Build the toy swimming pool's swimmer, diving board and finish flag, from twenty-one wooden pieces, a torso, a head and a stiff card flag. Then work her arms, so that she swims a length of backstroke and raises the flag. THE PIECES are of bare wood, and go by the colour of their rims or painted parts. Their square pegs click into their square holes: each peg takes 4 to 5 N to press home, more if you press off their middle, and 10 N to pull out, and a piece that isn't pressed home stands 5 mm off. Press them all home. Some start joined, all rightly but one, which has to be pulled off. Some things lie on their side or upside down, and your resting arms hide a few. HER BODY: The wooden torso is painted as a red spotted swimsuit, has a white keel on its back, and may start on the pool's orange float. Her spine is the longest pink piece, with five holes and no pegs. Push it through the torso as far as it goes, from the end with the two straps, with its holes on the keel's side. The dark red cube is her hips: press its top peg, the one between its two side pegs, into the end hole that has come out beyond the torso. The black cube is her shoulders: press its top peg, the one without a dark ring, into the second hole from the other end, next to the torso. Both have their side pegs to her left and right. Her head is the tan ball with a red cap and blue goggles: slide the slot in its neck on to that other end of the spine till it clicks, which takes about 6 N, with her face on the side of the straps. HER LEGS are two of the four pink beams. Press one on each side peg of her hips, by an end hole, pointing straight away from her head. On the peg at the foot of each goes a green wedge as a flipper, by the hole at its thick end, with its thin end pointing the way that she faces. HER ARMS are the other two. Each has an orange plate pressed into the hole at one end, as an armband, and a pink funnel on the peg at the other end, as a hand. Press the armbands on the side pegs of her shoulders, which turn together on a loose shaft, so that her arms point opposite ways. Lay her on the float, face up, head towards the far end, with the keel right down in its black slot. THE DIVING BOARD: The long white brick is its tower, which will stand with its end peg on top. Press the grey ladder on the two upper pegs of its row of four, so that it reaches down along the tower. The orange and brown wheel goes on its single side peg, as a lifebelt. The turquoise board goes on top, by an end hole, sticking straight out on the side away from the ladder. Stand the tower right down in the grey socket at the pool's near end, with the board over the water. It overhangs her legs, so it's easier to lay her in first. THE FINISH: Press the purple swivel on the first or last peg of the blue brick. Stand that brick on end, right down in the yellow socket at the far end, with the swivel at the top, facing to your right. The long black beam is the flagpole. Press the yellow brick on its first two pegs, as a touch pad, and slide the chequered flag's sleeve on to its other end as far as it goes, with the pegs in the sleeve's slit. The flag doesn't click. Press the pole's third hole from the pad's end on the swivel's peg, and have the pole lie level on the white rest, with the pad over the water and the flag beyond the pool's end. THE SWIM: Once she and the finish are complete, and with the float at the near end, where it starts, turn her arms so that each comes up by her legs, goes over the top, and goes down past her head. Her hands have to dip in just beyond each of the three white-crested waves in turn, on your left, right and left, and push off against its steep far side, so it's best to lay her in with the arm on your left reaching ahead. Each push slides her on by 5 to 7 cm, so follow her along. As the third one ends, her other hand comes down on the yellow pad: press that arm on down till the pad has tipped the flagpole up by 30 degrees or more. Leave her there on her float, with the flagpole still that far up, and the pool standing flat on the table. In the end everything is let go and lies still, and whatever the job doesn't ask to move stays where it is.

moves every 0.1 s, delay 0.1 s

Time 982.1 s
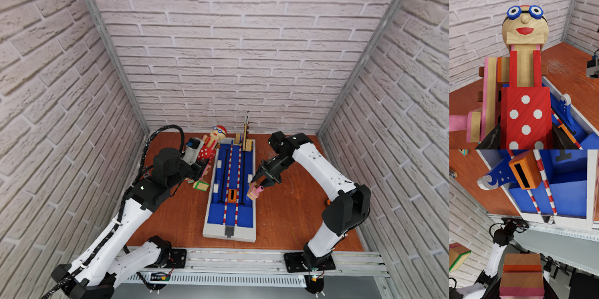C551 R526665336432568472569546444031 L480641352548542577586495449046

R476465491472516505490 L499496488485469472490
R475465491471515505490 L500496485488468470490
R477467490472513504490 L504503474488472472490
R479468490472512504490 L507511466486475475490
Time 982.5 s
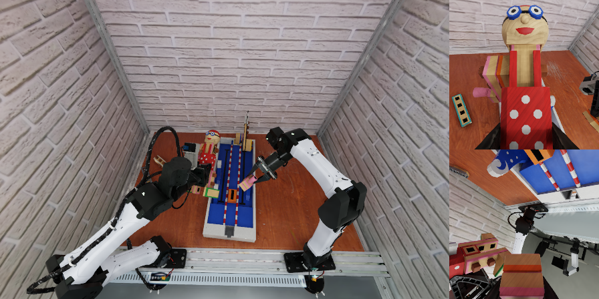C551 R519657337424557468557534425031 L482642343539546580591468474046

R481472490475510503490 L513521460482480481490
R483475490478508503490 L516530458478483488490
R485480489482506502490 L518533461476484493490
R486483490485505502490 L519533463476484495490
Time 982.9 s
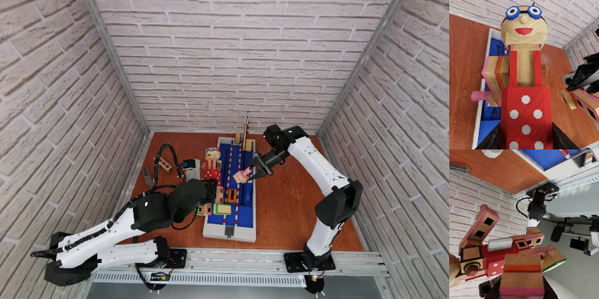C551 R515652336420549465549519415031 L489648326540557572587451491046

R487488491489503502490 L516530468479483498490
R487491492492502502490 L513527473482483500490
R489494492495501502490 L510520482487485501490
R489497491496500502490 L508515488490487502490
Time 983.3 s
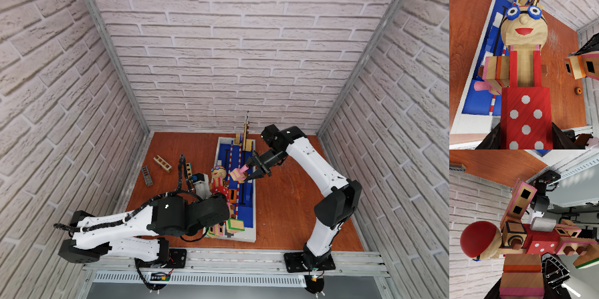C551 R512650335418545464546512412031 L495655315535571561585448511046

R491498491497500501490 L507510493494490503490
R492497490 L508508495496493504490
R493495491 L508507498498496505490
R495494490 L507506500499497506490
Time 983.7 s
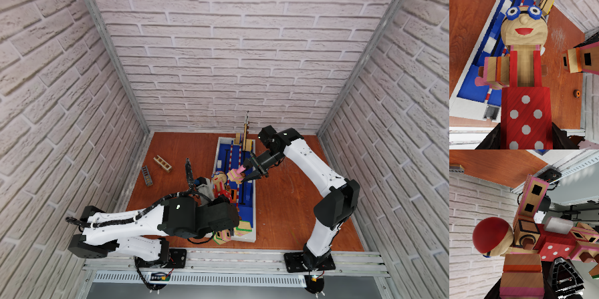C551 R510653335419545463545510411031 L498655313532574559582447522046

R495493490 L506505501500499507490
R496493490 L505505502500499507490
R496492489 L504506502500500507490
R497491489 L504507502501500507490
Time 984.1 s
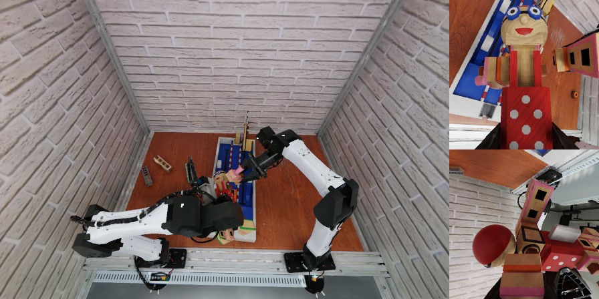C551 R509654335419545463545509411031 L500653314532574559581447523046

R497490489 L503508501501501507490
R498489489 L502510501501500507490
R499488489 L502510501501500507490
R499488489 L502510501501500507490
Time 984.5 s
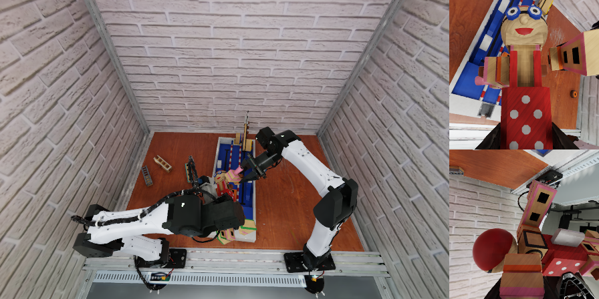C551 R508654335419545463545509411031 L500653314532574559581447523046

R499488488 L502510501501501508490
R499488488 L502510501501501507490
R499488488 L501509501501501507490
R500488488 L501510501501501507490
R500488489 L501510501501500507490
R500489490 L501509501501501507490
R500490492 L501510501501500507490
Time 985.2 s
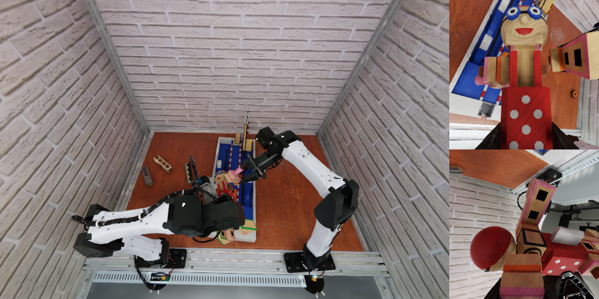C551 R508654335419545463545509411031 L500653313532574559582447523046

R500491492 L501510501501500507490
R500491492 L501509501501500507490
R500491492 L501509501501500507490
R500491492 L501509501501501507490
R500491492 L502510501501501507490
R500491493 L502510501501501507490
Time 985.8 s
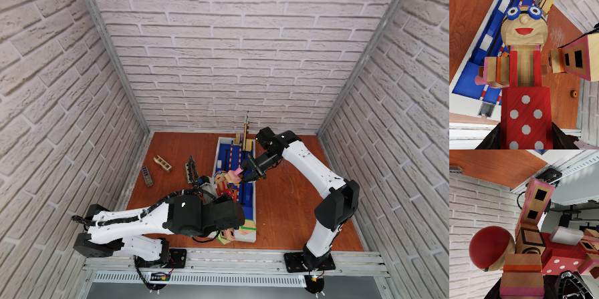C551 R508653334419545463545509411031 L500653313532575559581447523046

R500494496 L502510501501500507490
R500498498 L502510501501501507490
L502510502501500507490
L502510501501500507490
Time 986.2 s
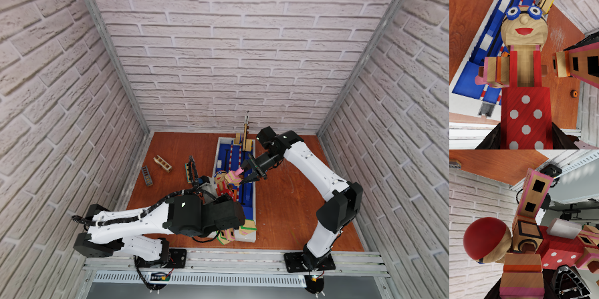C551 R508651333418544463546510412031 L500653313532575558582447523046

L502510502501500507490
L501510502501500507490
L501510501501501507490
L501509501501501507490
R504488509500504500490 L499511506509501502490
R508475517500509500490 L497513510516501497490
R510469521501511500490 L494515515524500492490
R510471521501511500490 L494509520529498489490
R508482515499509498490 L500501521529496488490
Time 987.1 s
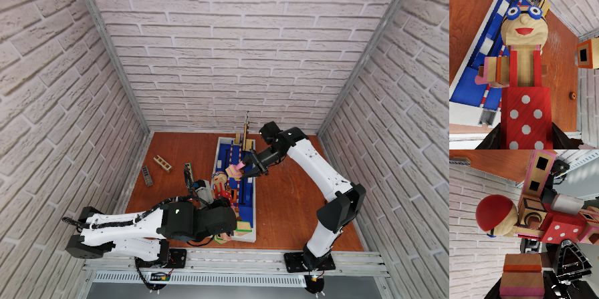C551 R510644337415543470539513409031 L496659315538565566578439515046

R506489509499506498490 L504496520527494488490
R504493507499505498490 L508491517521494491490
R503495507500504498490 L508490513517494493490
R501497507501504498490 L507490511513495496490
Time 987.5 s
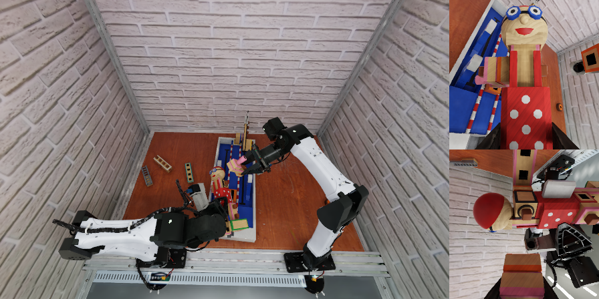C551 R510642338414543471536509407031 L497659319543547577570428505046

R499499507503504499490 L506493509510495498490
R498501506503503499490 L506495507508496500490
R497504506504503499490 L507496507507496502490
R497505506503502499490 L508498506506497503490
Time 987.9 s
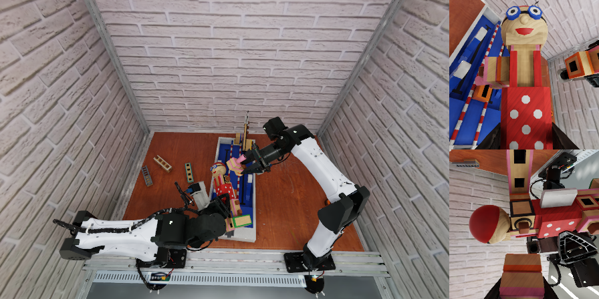C551 R510641338413542473533509406031 L498656320543541580566425503046

R496506505503502498490 L509498506505497504490
R496505505503502498490 L509496505504498503490
R497505504503502498490 L508494505504498502490
R499505505504502498490 L506494505504498501490
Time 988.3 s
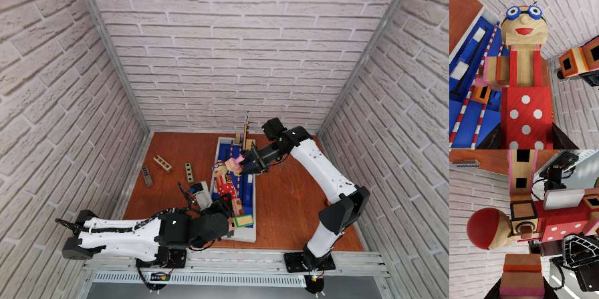C551 R508643338413542473533508406031 L500656320543541580567426502046

R500503505504502498490 L506497504504498502490
R500503505504501498490 L505498504504498502490
R500503505504501498490 L505499504504498502490
R501503505504501498490 L505499504503498502490
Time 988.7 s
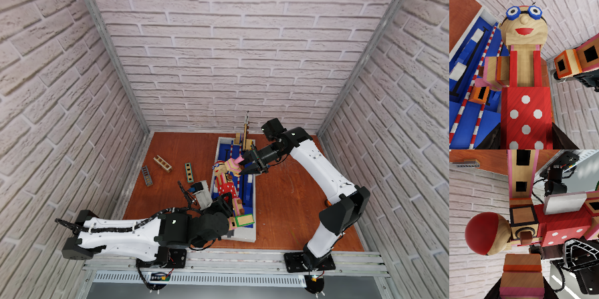C551 R508643338413542473533508406031 L500655321543540581567426502046

R501503505504501498490 L505499504503497502490
R501503505504501498490 L505499504503497502490
R501503505504501498490 L504499504503497502490
R501503505504501498490 L503500504503497502490
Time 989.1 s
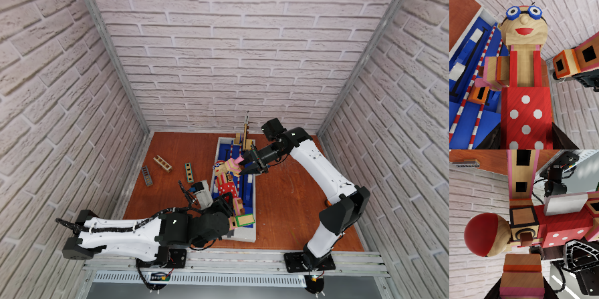C551 R508643338413542473533508406031 L500655321543540581567426502046

R501503505504501498490 L503500504503497502490
R501503505504501498490 L503500504503497502490
R500502505503501498490 L503500504503497502490
R500501504503501499490 L503500504503497502490
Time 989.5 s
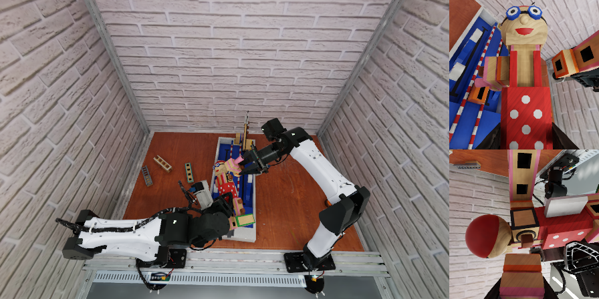C551 R508644339414543474533509406031 L500655321543540581567426502046

R500500503 L503500504503497502490
R500499503 L503499503503498501490
R500499502 L501497502503498500490
R500499502 L500496502
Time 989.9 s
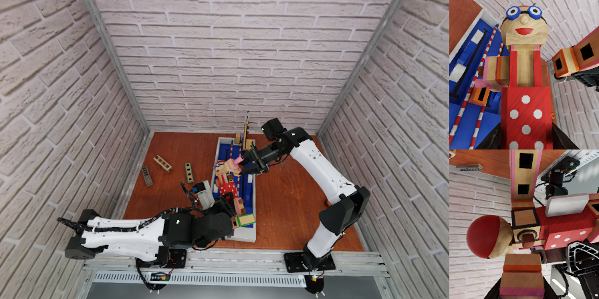C551 R508644339414544475532509406031 L501655321541540582568427502046

R500499502 L500497501
R500499502
hold
hold
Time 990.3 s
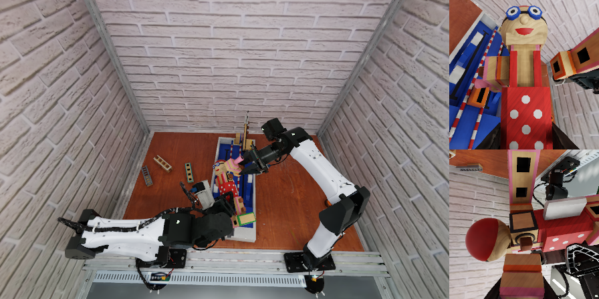C551 R508644339414544475532510406031 L501655322541539583567426502046

hold
hold
hold
hold
hold
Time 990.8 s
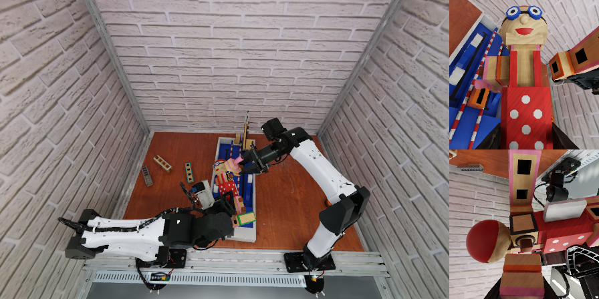C551 R508644339414544475532510406031 L501655322540538583568426501046

hold
L502502501502498500490
L503503502504495500490
L504504502506493499490
L504505502507492499490
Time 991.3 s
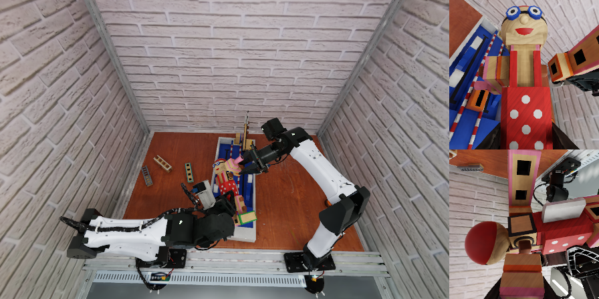C551 R508644339414544475532510406031 L502655322537536586568427501046

L504501502505493498490
L503499502503495499490
L501500501501497499490
hold
